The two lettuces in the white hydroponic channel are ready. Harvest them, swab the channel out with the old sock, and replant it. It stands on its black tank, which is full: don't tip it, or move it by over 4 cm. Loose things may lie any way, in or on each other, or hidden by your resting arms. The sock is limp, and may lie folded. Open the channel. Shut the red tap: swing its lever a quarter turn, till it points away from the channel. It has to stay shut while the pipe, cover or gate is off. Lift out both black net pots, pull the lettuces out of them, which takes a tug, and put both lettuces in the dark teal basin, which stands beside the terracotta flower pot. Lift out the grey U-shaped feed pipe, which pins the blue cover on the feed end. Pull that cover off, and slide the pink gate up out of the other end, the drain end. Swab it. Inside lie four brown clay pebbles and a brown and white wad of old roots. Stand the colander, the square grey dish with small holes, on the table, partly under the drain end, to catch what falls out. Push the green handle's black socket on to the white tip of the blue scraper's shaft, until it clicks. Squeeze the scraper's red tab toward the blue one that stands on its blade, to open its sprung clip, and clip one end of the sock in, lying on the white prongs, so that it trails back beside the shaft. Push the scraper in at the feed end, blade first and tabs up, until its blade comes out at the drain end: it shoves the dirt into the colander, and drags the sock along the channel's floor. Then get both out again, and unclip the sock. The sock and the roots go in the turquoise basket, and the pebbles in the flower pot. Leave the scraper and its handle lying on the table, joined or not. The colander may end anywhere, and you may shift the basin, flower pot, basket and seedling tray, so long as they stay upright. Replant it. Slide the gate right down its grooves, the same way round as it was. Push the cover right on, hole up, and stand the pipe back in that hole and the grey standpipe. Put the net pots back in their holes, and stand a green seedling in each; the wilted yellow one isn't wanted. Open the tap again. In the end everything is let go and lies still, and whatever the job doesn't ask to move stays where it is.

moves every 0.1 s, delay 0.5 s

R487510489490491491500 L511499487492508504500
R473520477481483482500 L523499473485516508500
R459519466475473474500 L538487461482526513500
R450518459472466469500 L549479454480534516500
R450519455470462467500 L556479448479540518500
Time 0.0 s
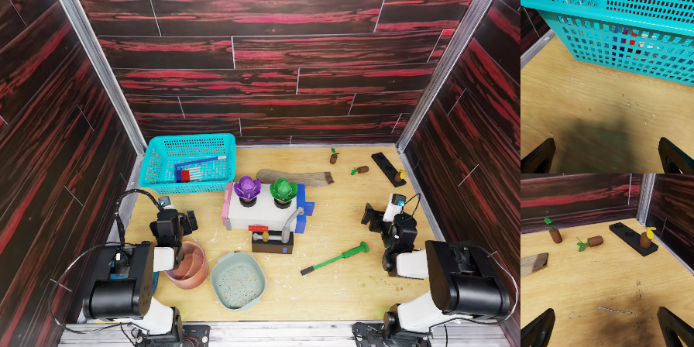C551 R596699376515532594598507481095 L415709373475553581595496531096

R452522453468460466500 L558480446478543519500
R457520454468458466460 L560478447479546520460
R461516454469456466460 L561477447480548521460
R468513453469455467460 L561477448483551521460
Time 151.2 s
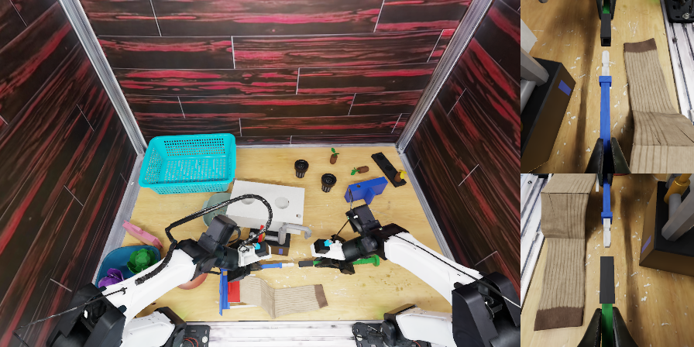C551 R532699326427568494493501600009 L492698323572569506507500400009

R500503500
R500502500
hold
hold
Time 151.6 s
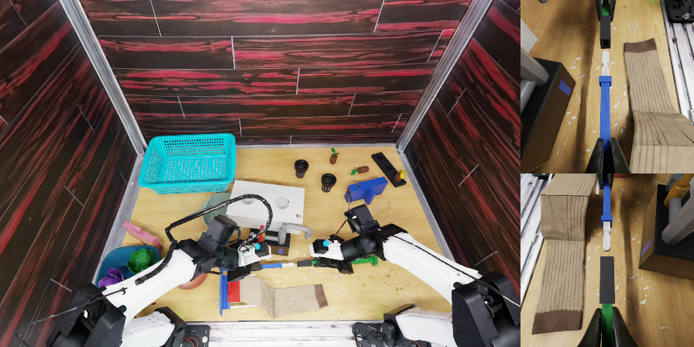C551 R531699326427568494493501600009 L492698324572569506507501400009

hold
hold
R498499500
R497499501500501500492
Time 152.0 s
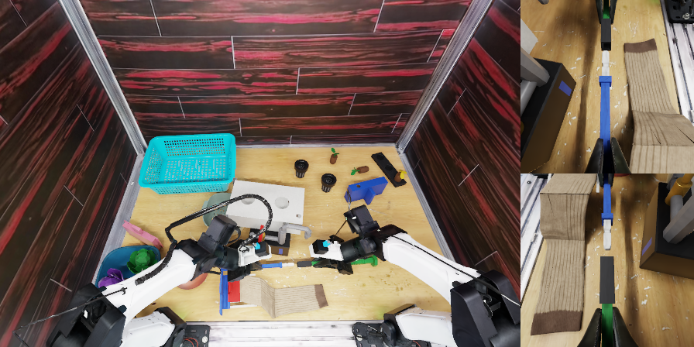C551 R531700326427568494493501600009 L492698324573569506507501400009

R495499501
R494499501
R494499501
R494500502
R494500501
R493501500
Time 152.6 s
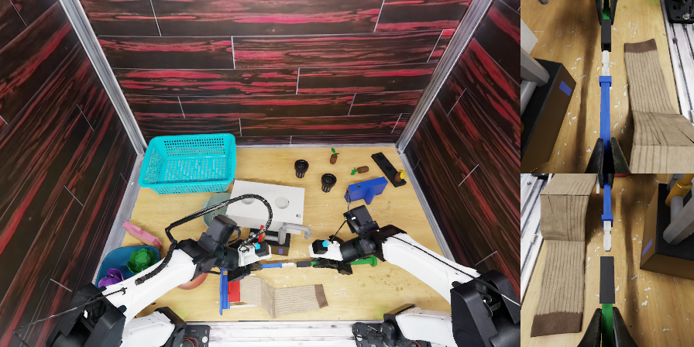C551 R530700326426567494493501600009 L492698324573569506507501400009

R495501500
R497501500
hold
hold
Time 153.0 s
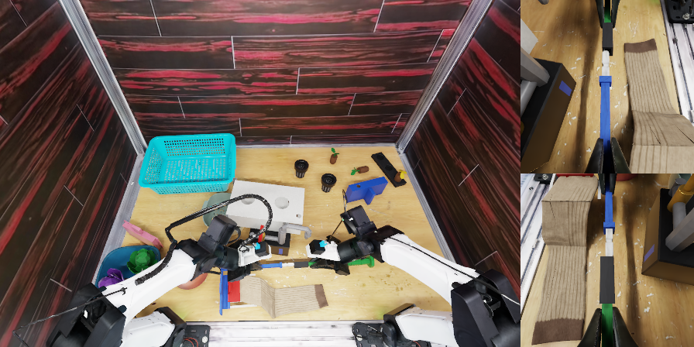C551 R528699326426567494493502600009 L492698324573569506507501400009

hold
hold
R495498502502499500492 L502498502501501499492
R489495503503499502492 L504495502502502497492
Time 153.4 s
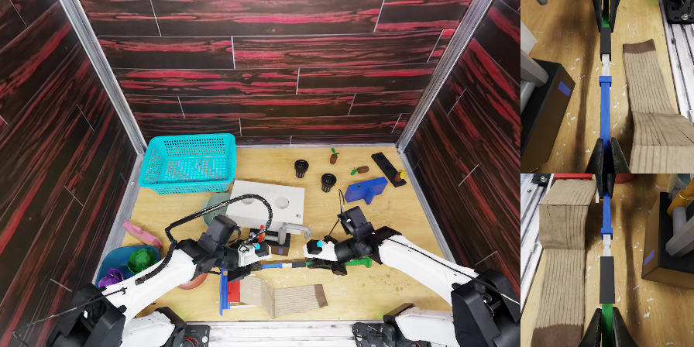C551 R527699325426567494494502600009 L492698323573568505507500400009

R482488502504496507492 L511487503505505493492
R476481500505494511492 L518479503507508489492
R471474500506492515492 L524471504509509486492
R465467499507490518492 L529464505511511482492
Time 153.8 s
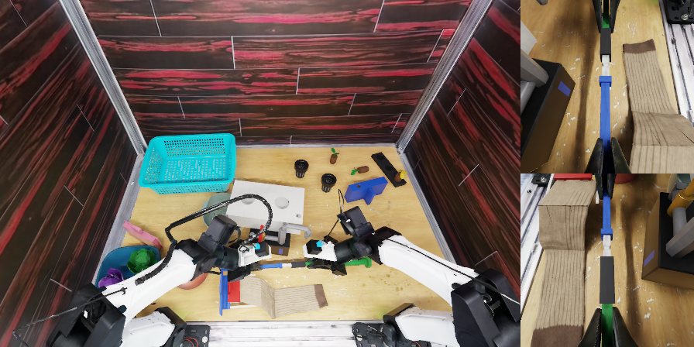C551 R526699325426567494493502600009 L492698323573568505507500400009

R468470503505493516492 L527466508510507484492
R470472506504496514492 L524469511509504485492
R470472505505495515492 L524469511509504486492
R469470504506493516492 L524469511510505485492
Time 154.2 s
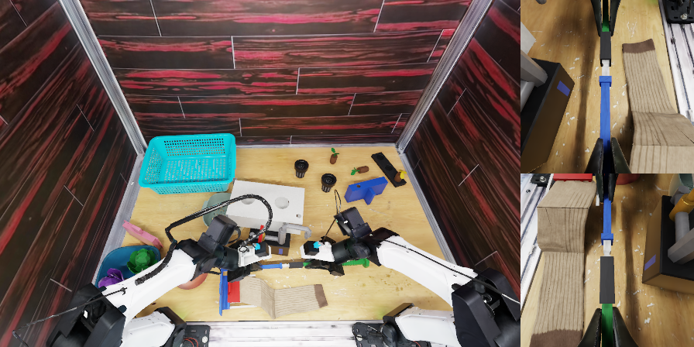C551 R525699325426567494493501600009 L492698323573569505507500400009

R467468501508489517492 L526467507511509484492
R464466498509486519492 L528465503512512483492
R463466499509487519492 L529465504512512483492
R466466501507490518492 L528465505512511483492
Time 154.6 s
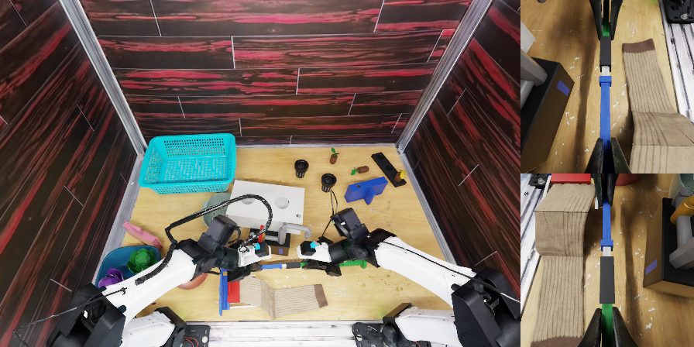C551 R522699325427568495495501600009 L492698323572569505508500400009

R469467505506493516492 L527466509510507484492
R470468508505495515492 L525467513510504485492
R471467507506494516492 L525467513510504484492
R471467506507493516492 L525467513510505484492
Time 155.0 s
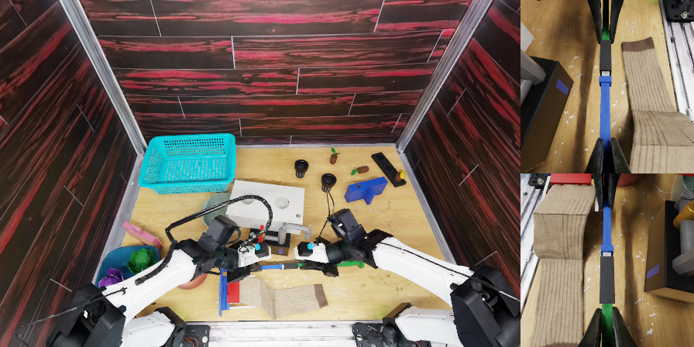C551 R521700325427568494493501600009 L492698323572569505507500400009

R470466504508491517492 L527466510510507484492
R470465503508490517492 L528465509511508483492
R470465503508490517492 L528465509511508483492
R470465504508490517492 L528465509511508483492
